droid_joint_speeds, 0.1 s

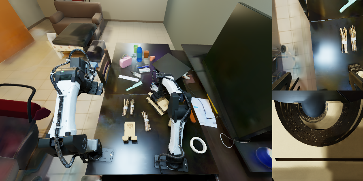R joints 10 128 111 -75 0 -28, 424 -156 74, -1 -1 -100, 62 -79 0, 90. L joints 13 78 98 -85 6 11, 273 274 297, 44 -1 -90, 0 -100 2, 94. Camera -111 -1 798, 64 4 -77, 10 -99 3

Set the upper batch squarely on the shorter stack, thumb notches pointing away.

[0.08, -0.02, -0.06, 0.04, 0.00, 0.09, 0.20, 0.00, 0.00, 0.00, 0.00, 0.00, 0.00, 0.00]
